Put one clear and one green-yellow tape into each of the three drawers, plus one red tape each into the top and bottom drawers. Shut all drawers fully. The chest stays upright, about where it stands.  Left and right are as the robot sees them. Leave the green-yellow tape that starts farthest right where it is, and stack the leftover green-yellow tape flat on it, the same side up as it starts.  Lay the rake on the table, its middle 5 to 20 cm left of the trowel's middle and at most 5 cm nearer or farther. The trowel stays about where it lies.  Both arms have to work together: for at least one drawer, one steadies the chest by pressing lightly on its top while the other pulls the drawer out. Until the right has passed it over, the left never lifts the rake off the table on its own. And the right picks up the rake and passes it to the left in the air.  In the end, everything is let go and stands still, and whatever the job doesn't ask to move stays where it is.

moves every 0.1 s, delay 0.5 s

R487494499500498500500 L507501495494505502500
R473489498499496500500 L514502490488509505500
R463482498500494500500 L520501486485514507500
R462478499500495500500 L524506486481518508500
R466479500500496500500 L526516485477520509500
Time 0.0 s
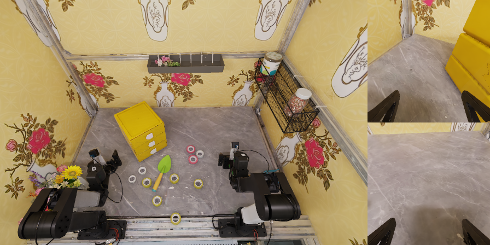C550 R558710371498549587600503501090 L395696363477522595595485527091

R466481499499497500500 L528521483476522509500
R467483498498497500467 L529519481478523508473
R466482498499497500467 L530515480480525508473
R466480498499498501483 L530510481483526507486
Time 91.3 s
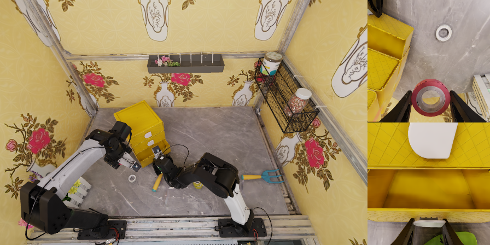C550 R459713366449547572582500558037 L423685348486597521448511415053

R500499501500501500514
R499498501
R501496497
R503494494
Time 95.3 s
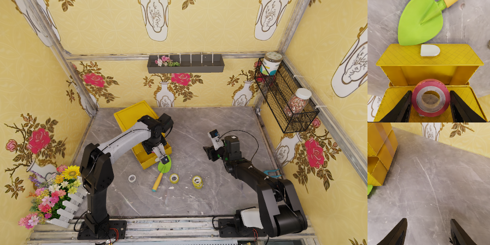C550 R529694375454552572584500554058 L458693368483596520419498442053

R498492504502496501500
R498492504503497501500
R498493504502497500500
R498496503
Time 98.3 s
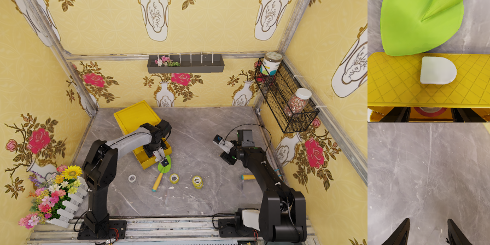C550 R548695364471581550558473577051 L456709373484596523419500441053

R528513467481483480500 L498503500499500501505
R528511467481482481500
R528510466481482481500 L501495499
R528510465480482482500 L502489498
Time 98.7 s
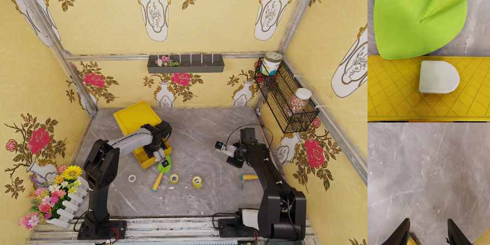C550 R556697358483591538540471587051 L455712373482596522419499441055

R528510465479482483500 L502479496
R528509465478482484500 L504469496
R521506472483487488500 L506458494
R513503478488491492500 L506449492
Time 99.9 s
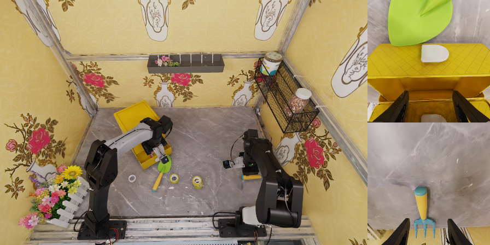C550 R573703344513599506497495600051 L455701372480596520419495441063

L487495463501495492500
L487496466501495491500
L486499466501494491500
L493497478501495492500
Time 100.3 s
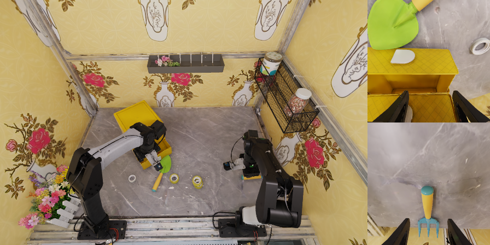C550 R574703341513599501497499600051 L448697359479596518422495438063

L492500484501495493500
L491503490501494493500
L487506487500494494500
L493501492501496494500
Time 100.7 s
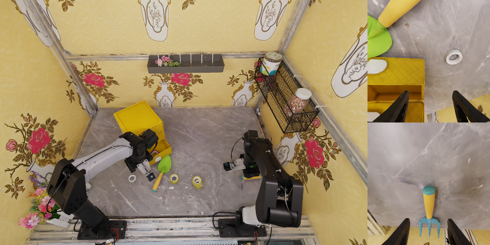C550 R574703341514599500497500600051 L440698346481597515424495435063

L497499496502497494500
L498500499502497494500
L497502499501498495500
L497501499501498495500
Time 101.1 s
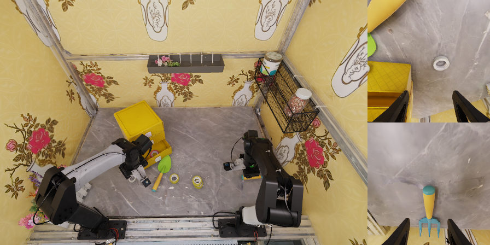C550 R574703341514599500497500600051 L435701340482598513427496432063

L499500499501499495500
L499500499501499495500
L499500499501499495500
L499499499502500495500
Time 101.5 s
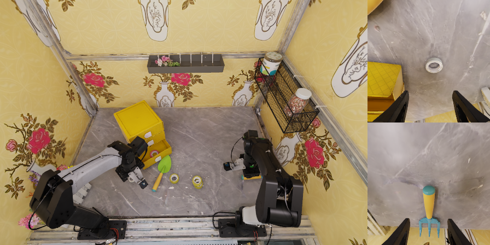C550 R574703341514599500497500600051 L432703339483598512430496429063

L502497499502500496500
L504495499502501496500
L505494500502501496500
L505494500502501496500
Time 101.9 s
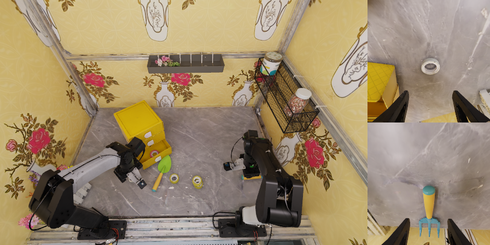C550 R574703341514599500497500600051 L429705339483598510432496427063

L505494499502501496500
L505494499502500496500
L504495499501500496500
L503497499
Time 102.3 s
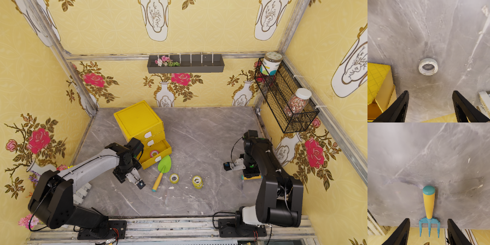C550 R574703341514599500497500600051 L428706339483598510432496427063

L502499499
hold
hold
hold
hold
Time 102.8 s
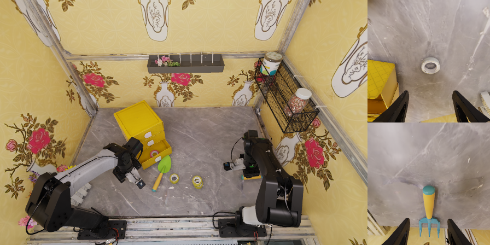C550 R574703341514599500497500600051 L429705339486598512432499427063

L499512501
L498524502
L498534502
L499538505
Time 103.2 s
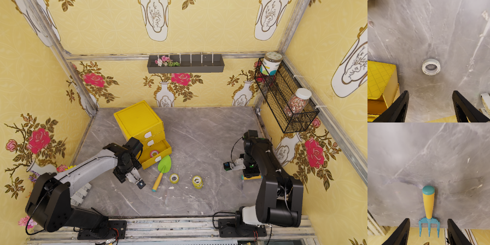C550 R574703341514599501497500600051 L430705338487598512432500427063

L501535508
L502531509
L502520508
L502512507
L502507505
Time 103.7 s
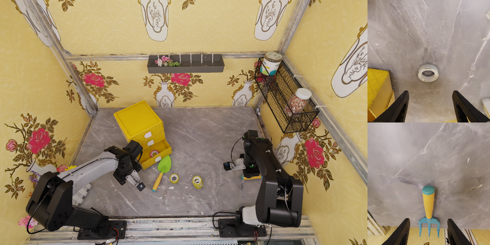C550 R574703341514599501497500600051 L428709337487599511432499427063

L501506502
L500507500
L500507499
L499506499499501501489
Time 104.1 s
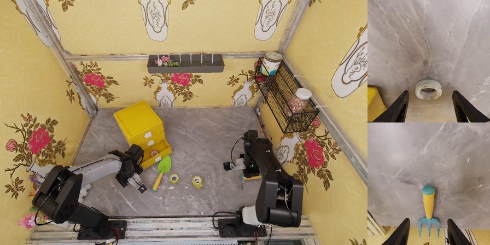C550 R574703341514599501497500600051 L428718338487599511432499427063

L500504499499501501489
L500501500500500501475
L500500500500500501480
L500500500500500500490
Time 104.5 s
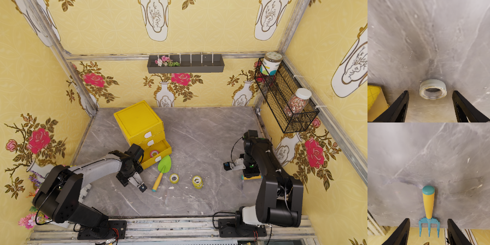C550 R574703341514599501497500600051 L428719340488598513432501427063

hold
L500493500
L501486499500500500495
L502472498500500500505
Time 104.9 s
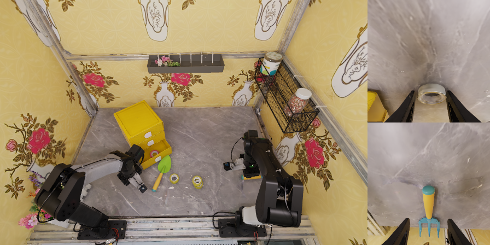C550 R574703341514599501497500600051 L428720339487598512432500427044

L503459498
L508445506503502502500
L512439509504504505500
L516443516503505509500
L517449520502505511500
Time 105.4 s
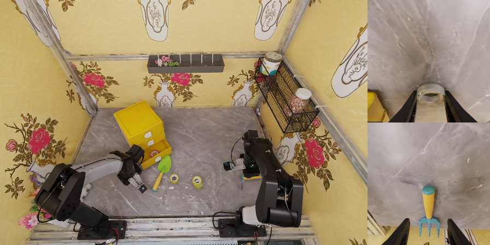C550 R574703341514599501497500600051 L428720339487599511432498427038

L514467521500504513500
L513481521499503513500
L510490518499502512500
L509493517500501510500
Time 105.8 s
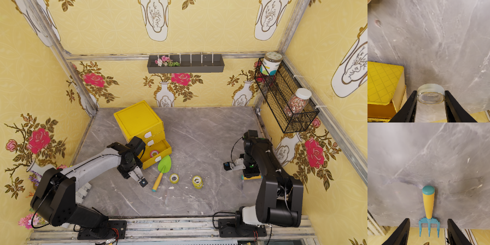C550 R574703341514599501497500600051 L433704343488598516428502430038

L508493515501501508500
L504493510502500506500
L503495508502500505500
L503496508502500505500
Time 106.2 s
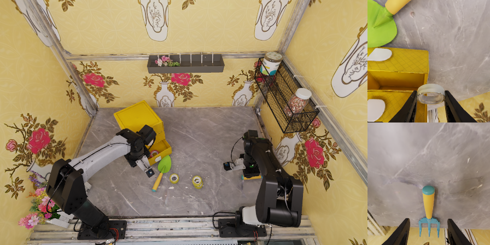C550 R574703341514599501497500600051 L441695352481596518424497435038

L504496509502500505500
L505496509502500504500
L504496508502500504500
L503496508502500504500
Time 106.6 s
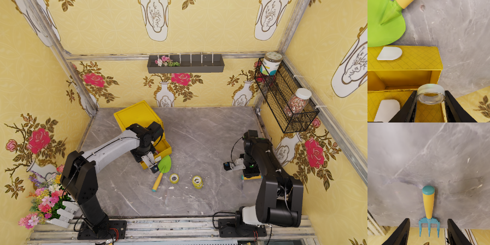C550 R574703341514599501497500600051 L445694357476595518423492437038

L504496508502500504500
L502496506502500503500
L500495503502499503500
L499495502501499503500
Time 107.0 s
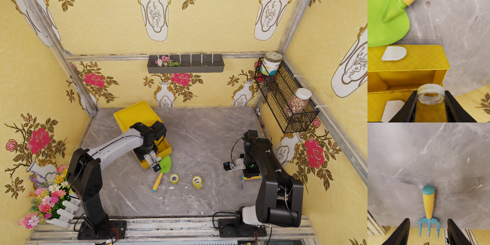C550 R574703341514599501497500600051 L446695359473595519422490438038

L499495501
L499495502
L498495501
L499496501
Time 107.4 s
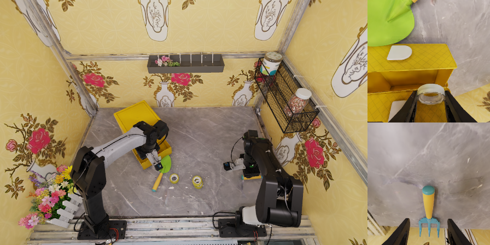C550 R574703341514599501497500600051 L448696361472594519422489439038

L499498500
hold
hold
hold
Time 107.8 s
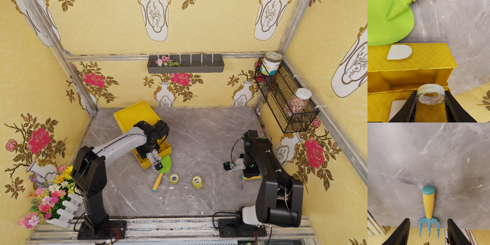C550 R574703341514599501497500600051 L448695362471594519422489439038

hold
hold
L497507505
L493515509
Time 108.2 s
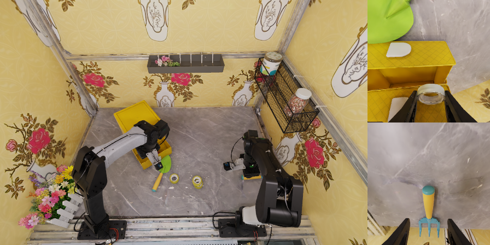C550 R574703341514599501497500600051 L448694362470593520423488438038

L492523511
L490530511
L491532510
L493532509
L494529509
L495527508
L496524508
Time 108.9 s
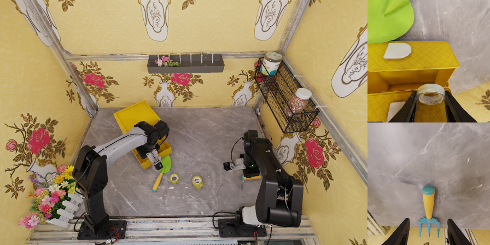C550 R574703341514599501497500600051 L447698363469593520423488437038

L496521507
L496515506
L496510504
L496506502
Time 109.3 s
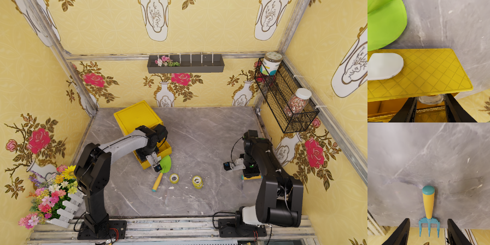C550 R574703341514599501497500600051 L444707364469593519423487437038

L496505501
L496505500
L495505500
L496505500500501500514
